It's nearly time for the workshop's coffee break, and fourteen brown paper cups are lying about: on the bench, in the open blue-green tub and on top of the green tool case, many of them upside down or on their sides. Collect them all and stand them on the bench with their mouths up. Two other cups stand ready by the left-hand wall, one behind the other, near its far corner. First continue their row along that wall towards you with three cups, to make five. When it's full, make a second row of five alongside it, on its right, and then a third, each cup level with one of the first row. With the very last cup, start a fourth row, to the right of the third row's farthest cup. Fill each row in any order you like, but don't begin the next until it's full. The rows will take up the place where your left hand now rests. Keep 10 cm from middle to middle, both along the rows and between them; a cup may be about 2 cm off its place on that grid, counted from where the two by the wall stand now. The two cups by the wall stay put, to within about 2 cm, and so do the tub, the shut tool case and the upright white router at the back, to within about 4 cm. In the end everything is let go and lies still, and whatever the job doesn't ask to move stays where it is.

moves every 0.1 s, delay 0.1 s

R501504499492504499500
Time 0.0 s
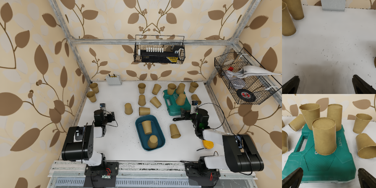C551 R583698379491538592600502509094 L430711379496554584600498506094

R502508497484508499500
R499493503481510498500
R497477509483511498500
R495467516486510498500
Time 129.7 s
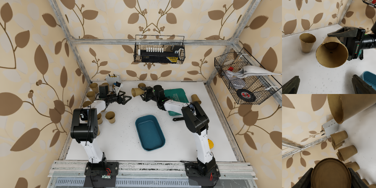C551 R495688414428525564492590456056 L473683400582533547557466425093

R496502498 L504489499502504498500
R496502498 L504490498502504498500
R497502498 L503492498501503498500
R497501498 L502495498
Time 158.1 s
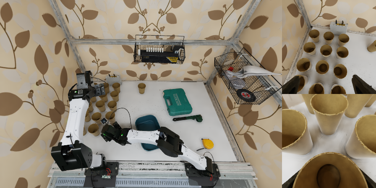C551 R438712345446564555570497572082 L425651387489568573599498516093

R513474489496500498500 L533527525499502498500
R515462485495500499500 L534527526500502498500
R521450477492498501500 L536528527501502498500
R526444469490496502500 L537528528501502498500
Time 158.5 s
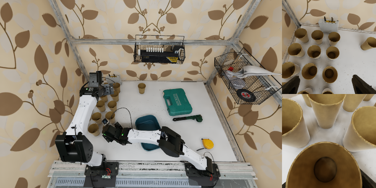C551 R441713344450568554570495571082 L436657393495569572599497511093

R541448469488496500500 L538528529502501499500
R552454473488497498500 L538527530503500499500
R564462477487498495500 L539526530504500499500
R571467480487499493500 L539524531505499500500
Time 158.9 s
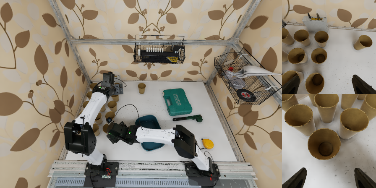C551 R454698336449573545567500574082 L452668402500570571600496504093

R578470483486500491500 L539522532507499500500
R584472486486500490500 L539519533509498500500
R589474488486501489500 L539514535511498500500
R592476489486501488500 L539510536513497501500
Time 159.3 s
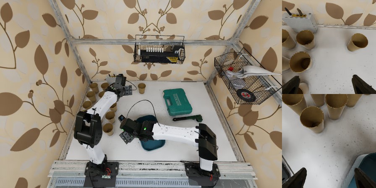C551 R474690332455581538567503574082 L464678408502570571600496501093

R593477490487500488500 L539510535514496501500
R594478490488500488500 L538511533514496502500
R592480491488499488500 L536512532513496502500
R589481491488499488500 L534511532513496502500
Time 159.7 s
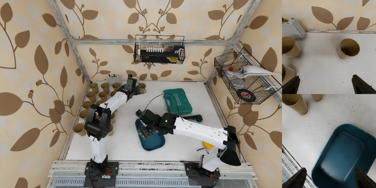C551 R504680332465589530571504570082 L481686418501563577600499499093

R583483492489500489500 L531509531513497501500
R580486491490500489500 L530508530512497501500
R573487491491501490500 L526508527510499501500
R567488492492501491500 L524507525509500501500
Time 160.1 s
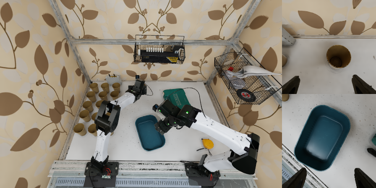C551 R529674335474593527575502566082 L492691426501556583600501499093

R555488493493502493500 L518508521507501500500
R546487494495503495500 L513508518506501500500
R532486494497503498500 L507507514504501501500
R522486494499503500500 L504506510503501501500
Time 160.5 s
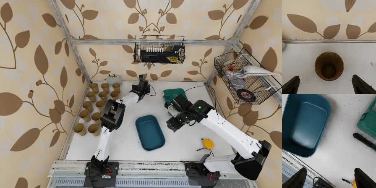C551 R545672337483596524579499561082 L498695432502552585600500498093

R512488493 L502503507
R507490492 L501502505
R505490493 L501502504
R504490493 L501503503
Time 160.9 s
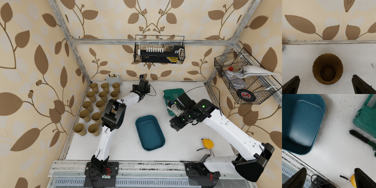C551 R549671337484596524581499559082 L499695433502551586600501497093

R504490493 L501503503
R504490493 L501503503
R503492494 L501503502
R502495495 L501502502
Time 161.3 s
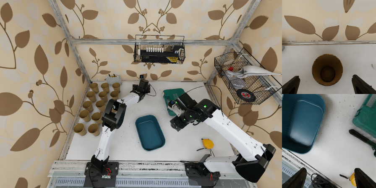C551 R549670336484596524581499559082 L499695434503551586600501497093

R501499497
hold
hold
hold
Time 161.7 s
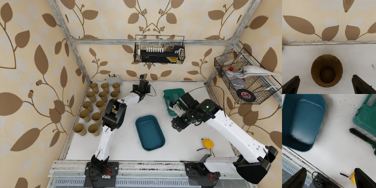C551 R550669335483596523581500559082 L499696434503550586600501496093

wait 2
L497507507501499499500
L495515515503499498500
L496526521503499498500
L496534523
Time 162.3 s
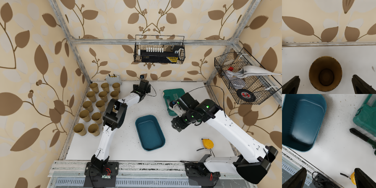C551 R550669335483596523581500559082 L500698436503548587600500497093

L496532520
L498526517500501499500
L500515512501501499483
L501507509501501499483
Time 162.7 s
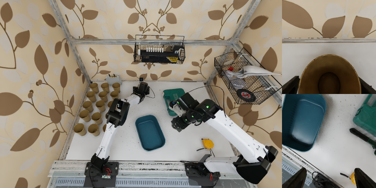C551 R550669335483596523581500559082 L498710442501549587600501498090

L501502505501501499471
L500500503500501499480
L500500502500501499489
L499501501500501499492
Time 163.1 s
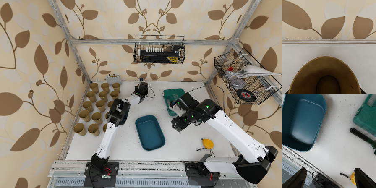C551 R550669335483596523581500559082 L499710444502548588600500498066

L499503501499501499492
L499503500499501500492
L498497497497501501490
L497491493495500502490
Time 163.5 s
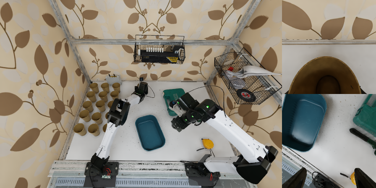C551 R550669335483596523581500559082 L499710444502548588600500498066

L498481492495500502490
L498469491496500502490
L489464491497498501490
L481459492499496499490
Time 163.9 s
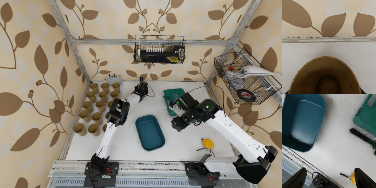C551 R550669335483596523581500559082 L498711443501552585600502498066

L469456495501494498490
L459459496502492498490
L451468495501491498490
L450474495501490498490
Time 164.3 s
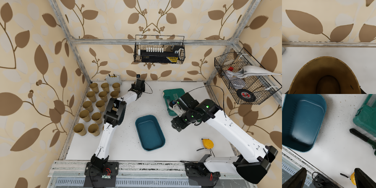C551 R550669335483596523581500559082 L489702443497552586600502502066

L453480495501491499490
L457482496502491499490
L464483497503492499490
L469484498504493499490
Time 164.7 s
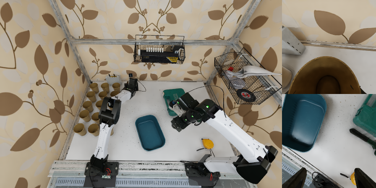C551 R550669335483596523581500559082 L474702444489553584599502511066

L479484498504494499490
L485484497504496499490
L492481497504497499490
L495482496504497499490
